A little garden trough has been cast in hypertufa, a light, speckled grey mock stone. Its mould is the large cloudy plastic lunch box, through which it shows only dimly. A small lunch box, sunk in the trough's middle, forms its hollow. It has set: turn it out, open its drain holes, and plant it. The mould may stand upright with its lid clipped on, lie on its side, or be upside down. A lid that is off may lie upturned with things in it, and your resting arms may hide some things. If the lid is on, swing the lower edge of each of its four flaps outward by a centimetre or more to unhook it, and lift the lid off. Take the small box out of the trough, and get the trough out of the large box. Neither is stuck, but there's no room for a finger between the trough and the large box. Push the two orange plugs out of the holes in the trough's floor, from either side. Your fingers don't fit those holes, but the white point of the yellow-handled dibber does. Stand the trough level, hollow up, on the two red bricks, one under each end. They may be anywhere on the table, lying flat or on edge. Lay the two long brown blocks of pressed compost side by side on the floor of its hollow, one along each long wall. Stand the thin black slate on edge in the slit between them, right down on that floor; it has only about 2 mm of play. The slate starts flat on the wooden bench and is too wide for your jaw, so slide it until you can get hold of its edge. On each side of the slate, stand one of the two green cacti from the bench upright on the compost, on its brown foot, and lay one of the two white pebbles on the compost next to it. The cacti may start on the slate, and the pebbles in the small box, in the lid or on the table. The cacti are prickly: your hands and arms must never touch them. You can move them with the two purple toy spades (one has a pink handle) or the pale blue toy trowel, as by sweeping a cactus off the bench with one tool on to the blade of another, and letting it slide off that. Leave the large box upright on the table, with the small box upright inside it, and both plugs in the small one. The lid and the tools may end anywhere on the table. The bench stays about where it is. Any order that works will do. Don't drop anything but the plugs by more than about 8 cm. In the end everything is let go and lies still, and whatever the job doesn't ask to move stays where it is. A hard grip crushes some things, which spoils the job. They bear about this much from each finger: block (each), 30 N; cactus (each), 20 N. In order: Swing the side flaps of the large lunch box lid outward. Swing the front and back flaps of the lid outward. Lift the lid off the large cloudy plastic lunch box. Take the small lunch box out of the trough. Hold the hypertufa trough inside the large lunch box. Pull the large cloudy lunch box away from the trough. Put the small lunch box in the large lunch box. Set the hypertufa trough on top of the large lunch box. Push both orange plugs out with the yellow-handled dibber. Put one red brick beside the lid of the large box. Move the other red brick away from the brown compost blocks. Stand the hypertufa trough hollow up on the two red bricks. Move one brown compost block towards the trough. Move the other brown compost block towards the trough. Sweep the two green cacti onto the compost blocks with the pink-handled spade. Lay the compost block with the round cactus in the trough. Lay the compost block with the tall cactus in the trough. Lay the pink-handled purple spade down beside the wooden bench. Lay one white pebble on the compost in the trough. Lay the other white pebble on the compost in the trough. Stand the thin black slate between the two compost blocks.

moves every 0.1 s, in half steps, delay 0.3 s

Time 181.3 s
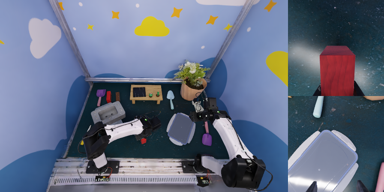C551 R593681353491587549598499519048 L507703326491597522594501535032

L590498521507536496500
L588498520507536496500
L584498521507534496500
L573502519507528496500
L561504516507522496500
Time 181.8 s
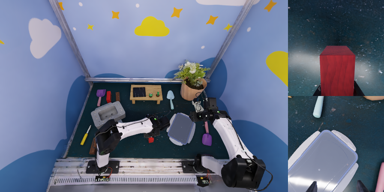C551 R593681353491587549598499519048 L522705329496597523599500516032

L551504515507518496500
L539508512507512496500
L529508510507508496500
L524508509507506496500
L520508508507504496500
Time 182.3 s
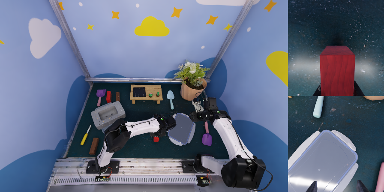C551 R593681353491587549598499519048 L530708330499597523600501502032

L517510508507502496500
L514512505506502497500
L511516505506502497500
L510518504
L509514505
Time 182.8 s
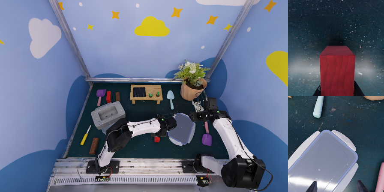C551 R593681353491587549598499519048 L532710331500597524600499501032

L510508504506502500500
L511504505506502500540
L509502505506502500540
L509502505506502500530
L509500505506502500508
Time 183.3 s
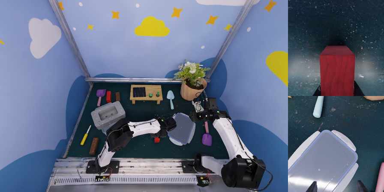C551 R593681353491587549598499519048 L532712331500597524600500501059

L509500505
L506500505
L504498507
L504496507
L503494506
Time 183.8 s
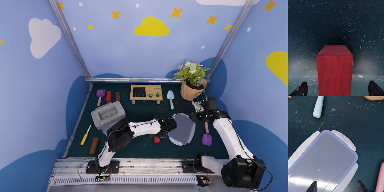C551 R593681353491587549598499519048 L533712331500597525600500500078

L503496503
hold
hold
hold
L497466506
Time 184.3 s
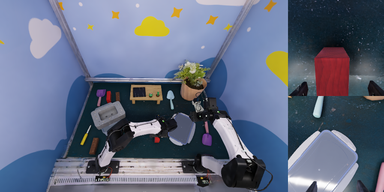C551 R593681353491587549598499519048 L533712331500596526600499500078

L498432511
L490406537501498499500
L475396556
L450402579500496506496
L434406594502494507500
L429430581499496510494
L430452569498500511500
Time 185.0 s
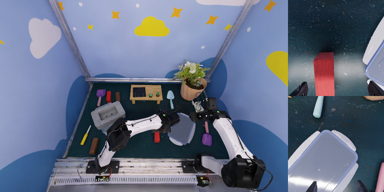C551 R593681353491587549598499519048 L535696340505595530600495501077

L435468557495502511500
L453486535493502510500
L453486538495502509500
L450484541496502507500
L444478554
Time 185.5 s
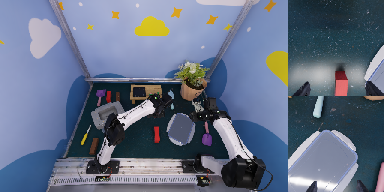C551 R593681353491587549598499519048 L524683357502595532600497504071

L452484543
L449486543497500503495
L449490543496500502495
L442486553
L456490541
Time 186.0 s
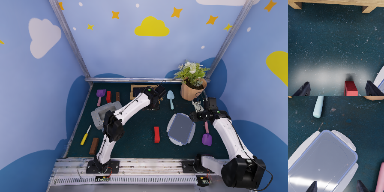C551 R593681353491587549598499519048 L515678367499594533600499505068

L450494541497500500500
L449496540
L443496548497502500500
L456496538
L449500540497500497495
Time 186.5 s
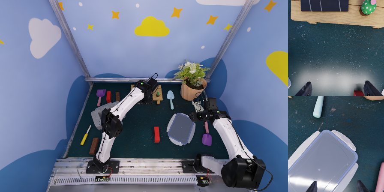C551 R593681353491587549598499519048 L507675376498594534600500506067

L447502538497502497495
L438502549
L452502540
L450504541500500497500
L450506538
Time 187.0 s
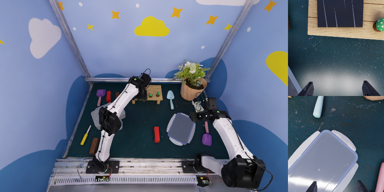C551 R593681353491587549598499519048 L495674386496594535600501508062

L443506548
L456504541501502496500
L446510540501500496494
L446512537503502494494
L438516546503502494500
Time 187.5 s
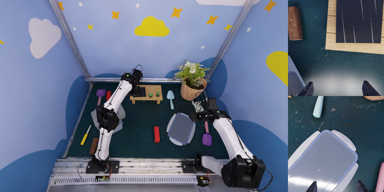C551 R593681353491587549598499519048 L483675395495593536600502510062

L452518537501502493500
L447524538501500496500
L449526540503502494500
L439530544503502494500
L452528534503502494500
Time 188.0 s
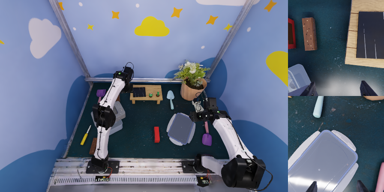C551 R593681353491587549598499519048 L471676401494593537599502511057

L446534534
L446536534503502494500
L438540540503502494500
L451534531503502494500
L447540530503500494500
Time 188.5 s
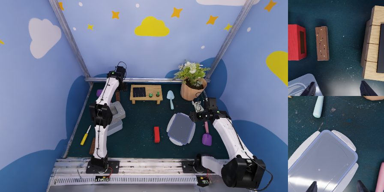C551 R593681353491587549598499519048 L460680407493592538599502512057

L447542527503502494500
L437546532504502493500
L450538527504502493500
L446544526505500494500
L450544524505502494500
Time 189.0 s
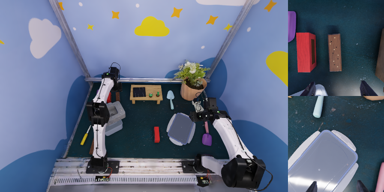C551 R593681353491587549598499519048 L448686412493592539599502513057

L450546524505502494500
L453540524505502494500
L460540522505502494500
L472538518505502494500
L482536513504502493500
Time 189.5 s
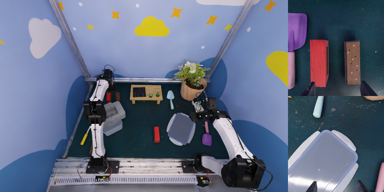C551 R593681353491587549598499519048 L436693415492592539599503515057

L486532512504502493500
L486528512504502493500
L485528510504502493500
L486528509503502494500
L486530506503500494500
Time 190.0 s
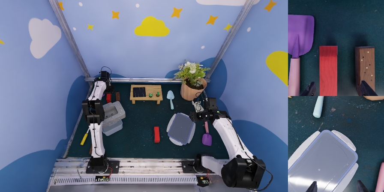C551 R593681353491587549598499519048 L432698417492591541599502514057

L489528506503500494500
L490524505503500494500
L493516507503500494500
L495512506503500494500
L496512504501502493500
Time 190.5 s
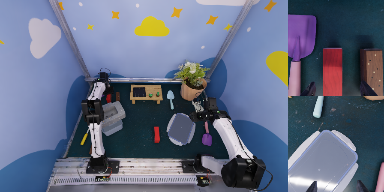C551 R593681353491587549598499519048 L430701417492591541599503514057

L496512504501500493500
L496510504503500494500
L497508503
L500506503
hold
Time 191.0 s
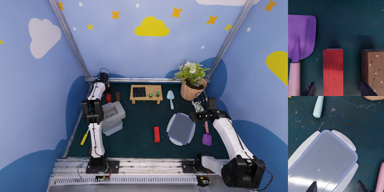C551 R593681353491587549598499519048 L429702418493591541599502514057

hold
hold
hold
hold
hold
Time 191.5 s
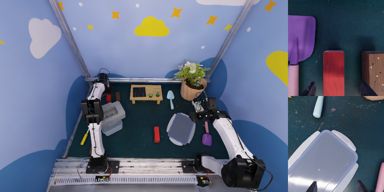C551 R593681353491587549598499519048 L429702418494590542599500514057

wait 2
L497512497
L496524496
L493530496
L490520502
L490510507
L493506510506500500500
L496508507
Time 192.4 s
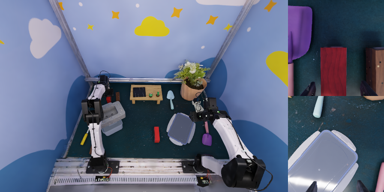C551 R593681353491587549598499519048 L429709416494592540599500514057

L497510509
L497514506
L497512503
L497510503
L497508503
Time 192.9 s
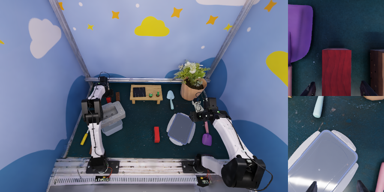C551 R593681353491587549598499519048 L428710417494591541599500515057

L497504503
L497504503
L497504503500502500494
L499504501500502500494
L499504501500502500488
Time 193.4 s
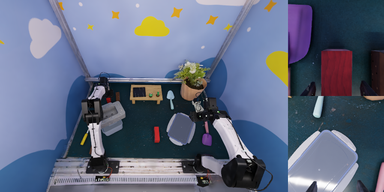C551 R593681353491587549598499519048 L428711417494591542599500515057

L500502500500500500488
L500500500500500500488
L500500500500500500488
L500502500500500500488
L500502500500500500488
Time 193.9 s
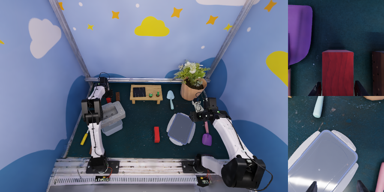C551 R593681353491587549598499519048 L428712418494591542599499514038

L500502500500500500489
L500502500500500500494
L500500500500500500494
L500500500500500500494
L500500500500500500504
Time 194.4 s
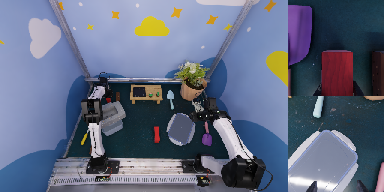C551 R593681353491587549598499519048 L428712418495591542599499514032

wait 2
L501468499
L503432500
L520402505
L537376516
L568374512
L596388500
L619408475492502500500
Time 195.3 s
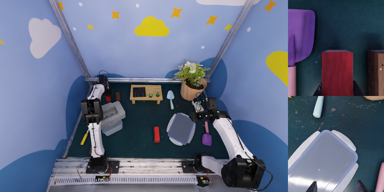C551 R593681353491587549598499519048 L428702419495590543599499514032

L623420457489502500500
L601436439489500500500
L577442435490496502500
L562444434493494502500
L559426432500494503500
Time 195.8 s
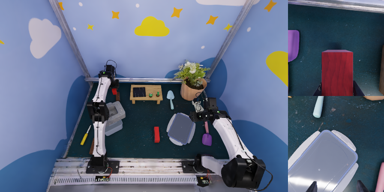C551 R593681353491587549598499519048 L450683420498589545600498509032

L559410429509496503500
L566400427511496502500
L548406452516496501500
L542416455517496499500
L539436441511496500500
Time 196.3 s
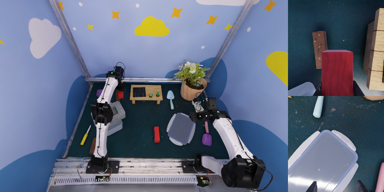C551 R593681353491587549598499519048 L464681407497593536600500508032

L547438429510496501500
L538432454516496501500
L545428452518498498500
L541434445518496498500
L542440429514496500500
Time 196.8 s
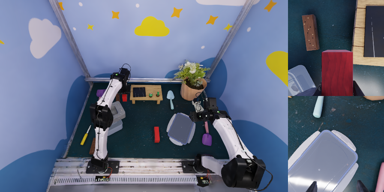C551 R593681353491587549598499519048 L472678397497594535600500507032

L534440449517496499500
L535444448518496498500
L532452442516496498500
L536456427514496500500
L531452447516496498500
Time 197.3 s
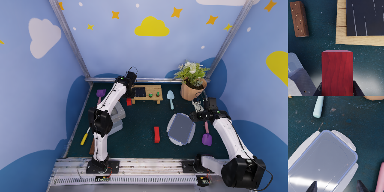C551 R593681353491587549598499519048 L481676387498593536600500505032

L529456445517496497500
L524462443517494497500
L525472427516496498500
L521464446516496498500
L522468447515496495500
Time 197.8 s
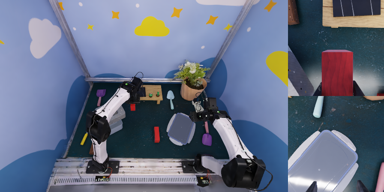C551 R593681353491587549598499519048 L487677375498593536600501504032

L520476447515494495500
L518488429514496497500
L515480446514496497500
L515482451515496495500
L511490453517494494500
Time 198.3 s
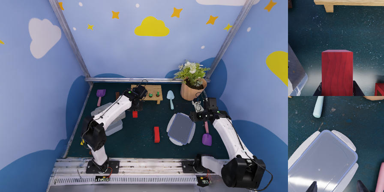C551 R593681353491587549598499519048 L493681361498593536600501502032

L509504437514494497500
L508492453514496497500
L507494460515496495500
L503504462517494494500
L498520446515496495500
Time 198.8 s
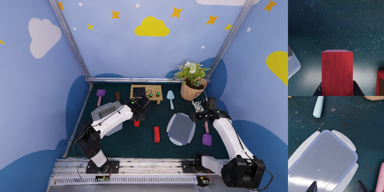C551 R593681353491587549598499519048 L497687348498594535600502499032

L502504460514496494500
L499508472515496492500
L498514479517494491500
L491530469514496494500
L496514477514498494500
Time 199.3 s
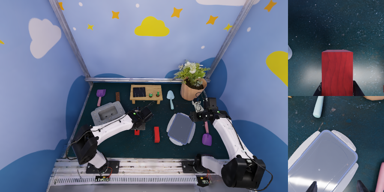C551 R593681353491587549598499519048 L497695338499593536600501499032

L500508489515498492500
L503502497517496491500
L501506496515496492500
L500502497514498494500
L502498504514498494500
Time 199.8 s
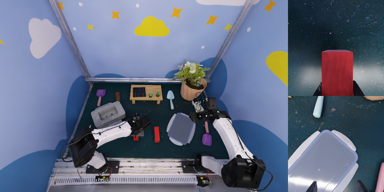C551 R593681353491587549598499519048 L495706332499593537600501499032

L503494508514496494500
L505492510513496495500
L503492508511498497500
L502494507511498500500
L500498506510498501500
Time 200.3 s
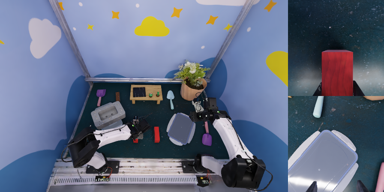C551 R593681353491587549598499519048 L494711331501593538600499499032

L499500504510498501500
L497502503507498501500
L497502500506498503500
L494500497
L496500496503498503540
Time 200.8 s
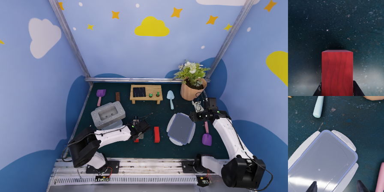C551 R593681353491587549598499519048 L495711332502591541600498499032

L494500495501498501540
L494498495501498501530
L496494496501498501508
L496494496
L496494496
